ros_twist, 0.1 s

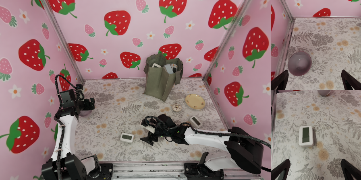R 188 19 111, 25 77 -59, 95 -30 2, 95. L 339 377 229, 76 0 -65, 0 -100 0, 95. Camera -135 56 886, 65 2 -76, 0 -100 -2

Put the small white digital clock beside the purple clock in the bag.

right_twist: {linear: {x: -0.025, y: 0.018, z: -0.022}, angular: {x: -0.02, y: 0.02, z: 0.09}}
right_gripper: {position: 0.095}
left_twist: {linear: {x: 0.000, y: 0.000, z: 0.000}, angular: {x: 0.00, y: 0.00, z: 0.00}}
left_gripper: {position: 0.095}
